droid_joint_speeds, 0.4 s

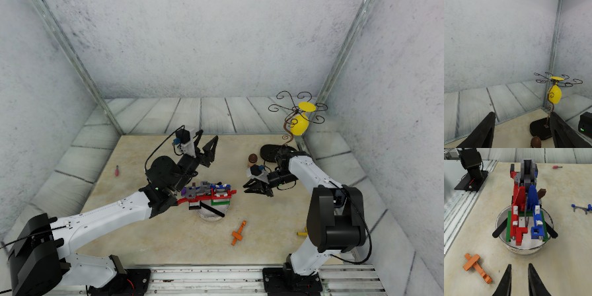R joints 0 99 71 -72 -61 -100, 277 -156 170, -8 87 -48, 100 8 -2, 18. L joints -47 85 58 42 -16 -3, 351 -11 389, 83 -50 25, -54 -84 11, 56. Camera -55 -55 792, 66 -1 -75, -1 -100 0

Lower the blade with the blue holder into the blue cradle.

[0.00, 0.01, 0.01, -0.01, 0.00, -0.01, 0.82, 0.39, 0.30, 0.15, -0.62, 0.16, -0.05, 0.42]
